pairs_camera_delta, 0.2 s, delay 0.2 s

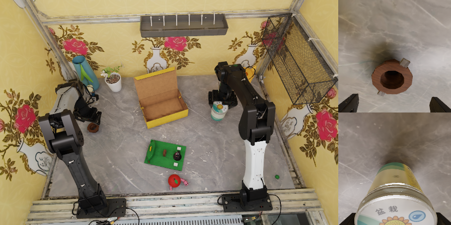R 258 -31 980, 3 54 84, 99 7 -8, 81. L -396 45 985, 3 58 82, 97 18 -16, 78. Camera 919, -2 -55 -84

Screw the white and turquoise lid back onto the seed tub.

R: position x=-9 y=+12 z=+22 rotation rx=-1.5 ry=-1.0 rz=-0.7 grip=-7 | L: position x=-7 y=-7 z=-2 rotation rx=+0.8 ry=-0.1 rz=+0.7 grip=-1
